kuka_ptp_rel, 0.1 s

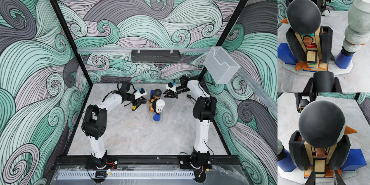R joints 1 132 121 -80 -61 -95, 444 -149 171, -1 87 -49, 100 5 6, 25. L joints -20 107 80 -22 48 42, 383 24 171, 15 -85 -50, -99 -16 -3, 29. Camera -138 68 869, 66 -1 -75, 0 -100 0

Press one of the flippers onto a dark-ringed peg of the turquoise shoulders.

R: PTP_REL {A1 0.02, A2 -0.16, A3 -0.20, A4 0.06, A5 -0.01, A6 0.04}
R: GRIP(24.3)
L: PTP_REL {A1 0.16, A2 2.62, A3 3.40, A4 -1.30, A5 0.54, A6 0.84}
L: GRIP(0.0)
